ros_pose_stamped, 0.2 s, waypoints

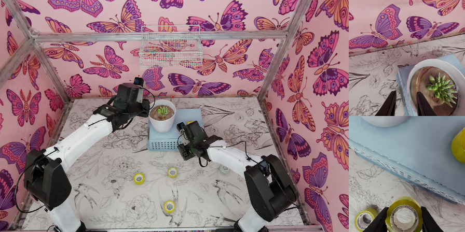R 343 -104 86, 46 26 -85, 49 -87 0, 46. L 473 72 250, 78 -25 -57, -28 -96 4, 30. Camera -125 -51 892, 63 -1 -77, -2 -100 0
right_pose: {position: {x: 0.3430, y: -0.1044, z: 0.0862}, orientation: {x: -0.929, y: -0.246, z: -0.267, w: 0.070}}
right_gripper: {position: 0.0460}
left_pose: {position: {x: 0.4733, y: 0.0718, z: 0.2503}, orientation: {x: 0.879, y: -0.119, z: 0.454, w: 0.083}}
left_gripper: {position: 0.0301}

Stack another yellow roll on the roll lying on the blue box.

right_pose: {position: {x: 0.3437, y: -0.1145, z: 0.1219}, orientation: {x: -0.939, y: -0.223, z: -0.256, w: 0.063}}
right_gripper: {position: 0.0356}
left_pose: {position: {x: 0.4542, y: 0.1012, z: 0.2662}, orientation: {x: 0.874, y: -0.106, z: 0.468, w: 0.074}}
left_gripper: {position: 0.0305}
